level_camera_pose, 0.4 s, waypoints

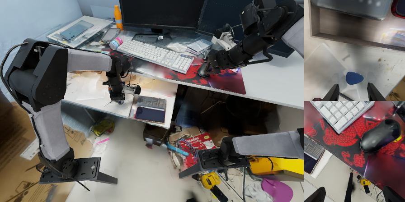R 266 316 396, -17 90 41, 94 1 35, 86. L -156 550 408, 1 100 1, 5 1 -100, 43. Camera 578, 2 81 59, 100 -3 0
R566579349483590541594501535086 L461638352501600501505501400043

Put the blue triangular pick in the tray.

R566579349484590541594501535087 L461643352500600499505499400044
